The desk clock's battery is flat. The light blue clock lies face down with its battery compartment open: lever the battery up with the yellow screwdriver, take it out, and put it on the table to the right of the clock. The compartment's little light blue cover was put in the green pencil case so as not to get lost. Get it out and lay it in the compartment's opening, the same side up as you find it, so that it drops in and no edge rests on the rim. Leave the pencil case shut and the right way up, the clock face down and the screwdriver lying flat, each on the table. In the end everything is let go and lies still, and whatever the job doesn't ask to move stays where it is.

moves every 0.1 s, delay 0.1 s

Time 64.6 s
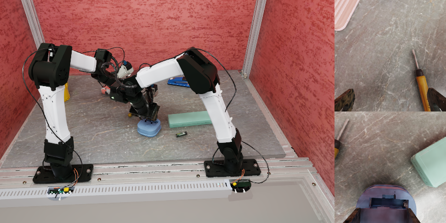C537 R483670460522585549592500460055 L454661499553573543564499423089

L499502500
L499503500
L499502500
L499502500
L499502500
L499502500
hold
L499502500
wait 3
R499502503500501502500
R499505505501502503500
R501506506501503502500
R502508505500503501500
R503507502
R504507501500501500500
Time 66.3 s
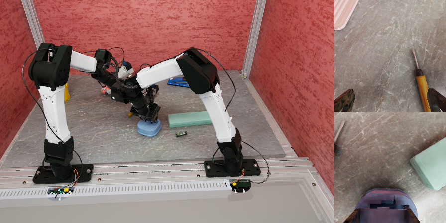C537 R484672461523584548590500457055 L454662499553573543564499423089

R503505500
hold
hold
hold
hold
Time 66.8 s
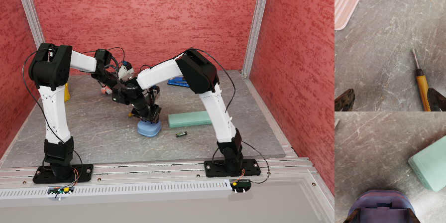C537 R485673461523584548590500457055 L454662499553573543564499423089

hold
hold
hold
R499498500
R499498499
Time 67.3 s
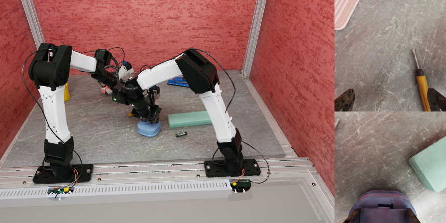C537 R484673461523584548590500457055 L454662499553573543564499423089

R499498499
R499498499
R499498499
R499498499
R499498499
R499498499
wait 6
R499498501
R499499501
hold
hold
hold
R498500500
R498500500
R498500500
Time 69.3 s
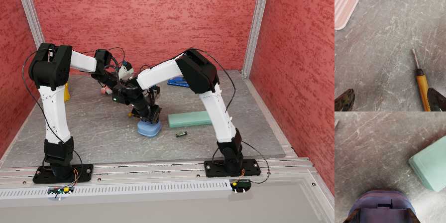C537 R484673462523584548590500456055 L454662499553573543564499423089

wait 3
R500502499
R500503498
R500503498
R500503498
R500503499
R500503499
R500503499
R500503499
R500503498
R500503499
R500503499
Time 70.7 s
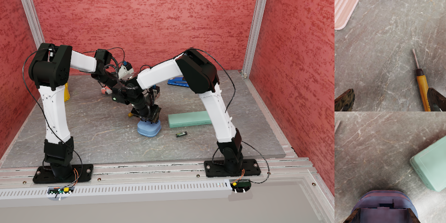C537 R484673461523584549590501456055 L454662499553573543564499423089

R501503499
R501503499
R502503499
R502502499
R501502499
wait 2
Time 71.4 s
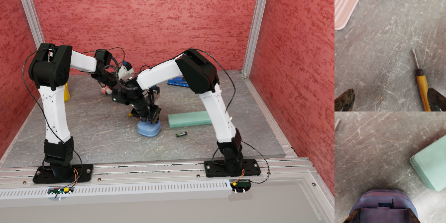C537 R484673461523584548590501456055 L454662499553573543564499423089

R500501500499500499514
R500501500499500499509
hold
hold
hold
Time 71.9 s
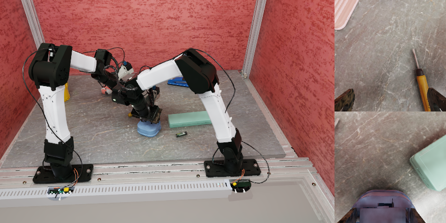C537 R484674461523584548590501456064 L454662499553573543564499423089

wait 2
R500501499
R500503499
R500505498498500500500
R500506497
R500506497498500500495
R500507497497500500495
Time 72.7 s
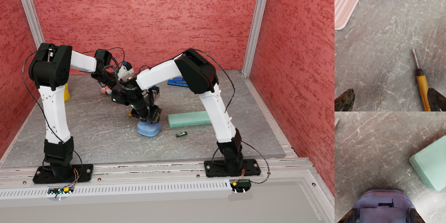C537 R484674461523584548590500456062 L454662499553573543564499423089

R501507497497500500492
R501506496497499499492
R502506496497500499492
R502506496498500499493
R503501498499500499515
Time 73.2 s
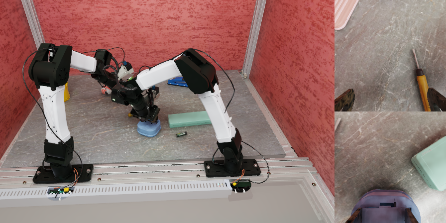C537 R483674461523585548590501456052 L454662499553573543564499423089

R503496499500500499518
R503487499500500499511
R501478500
R497469496
R493461494
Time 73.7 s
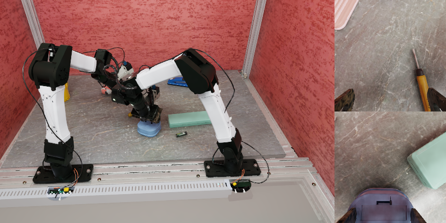C537 R484670460525585546590497456066 L454662499553573543564499423089

R492458491503499502500
R495457487503500502500
R499466491503501502500
R502473496503501502500
R503479501504501502500
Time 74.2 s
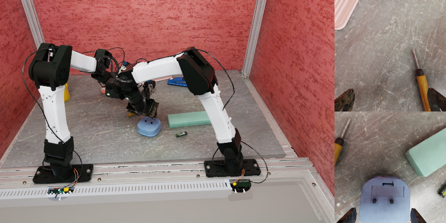C537 R482664456525585545591496458066 L454662499553573543564499423089

R501481502504501503500
R499481503504501504500
R498481504505501505500
R498482504505501505500
R498484504504500504500
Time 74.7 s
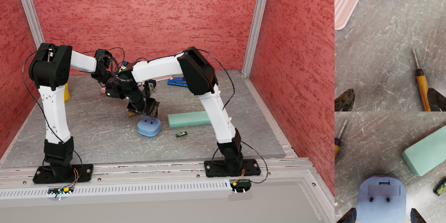C537 R482661456524586546590497457066 L454662499553573543564499423089

R499488503504500503500
R499494503
hold
R500502501
R500502501
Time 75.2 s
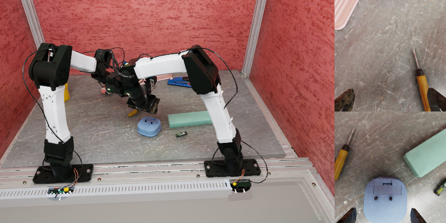C537 R482658457523585548590501457066 L454662499553573543564499423089

R500503500
R500503500
R500503500
R500503500
R500503500
R500503500
R501503499
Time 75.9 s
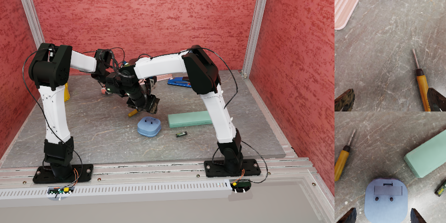C537 R481658457522584549590501457066 L454662499553573543564499423089

R501502499
R501502499
hold
hold
hold
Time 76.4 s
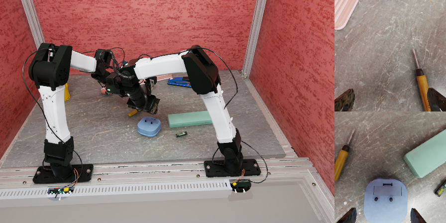C537 R482658457523584549590501457066 L454662499553573543564499423089

hold
hold
hold
hold
hold
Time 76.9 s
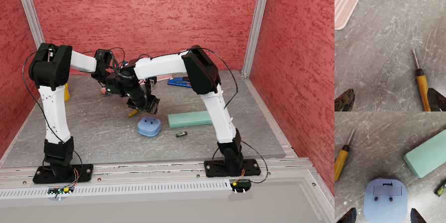C537 R482658457523584549590501457066 L454662499553573543564499423089

hold
hold
hold
hold
hold
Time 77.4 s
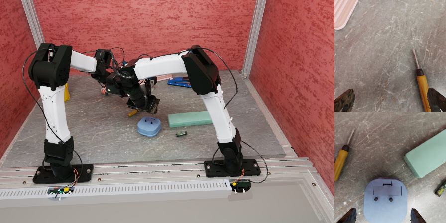C537 R482658457523584549590501457066 L454662499553573543564499423089

done
